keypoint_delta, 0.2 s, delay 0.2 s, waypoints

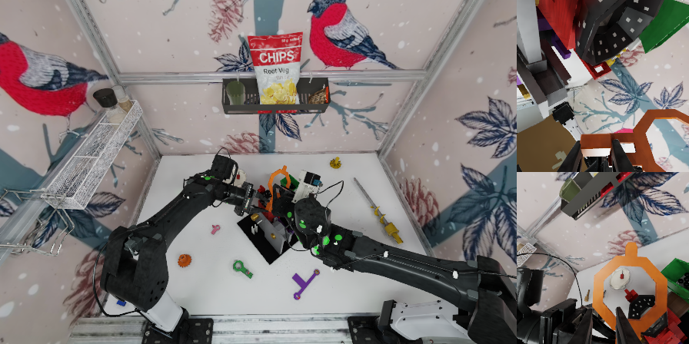R 59 519 377, -36 18 92, 77 61 18, 22. L 20 596 365, 89 46 -4, 32 -57 75, 26. Camera 798, -1 76 65, 100 1 0

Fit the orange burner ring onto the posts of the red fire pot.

R532477489490519494502516497 L498500504492514487508487528
